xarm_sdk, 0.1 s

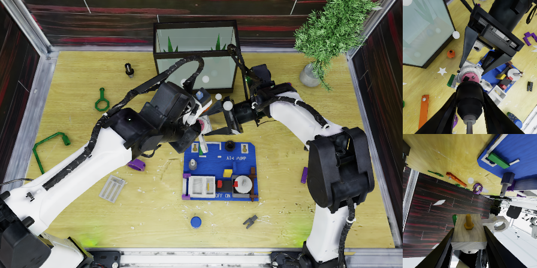R 358 -28 148, -16 91 -38, -90 -29 -32, 48. L 321 17 194, 40 -40 -82, -73 -68 -3, 41. Camera 4 -5 857, 42 -1 -91, 0 -100 1
right.set_servo_cartesian([357.8, -28.1, 147.6, -139.9, 60.6, -35.9])
right.set_gripper_position(449)
left.set_servo_cartesian([321.3, 17.3, 194.2, -177.8, -34.4, -48.4])
left.set_gripper_position(384)

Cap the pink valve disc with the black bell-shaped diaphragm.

right.set_servo_cartesian([357.9, -28.1, 147.6, -139.7, 60.5, -35.7])
right.set_gripper_position(335)
left.set_servo_cartesian([322.3, 14.3, 204.0, -177.8, -36.6, -48.5])
left.set_gripper_position(316)
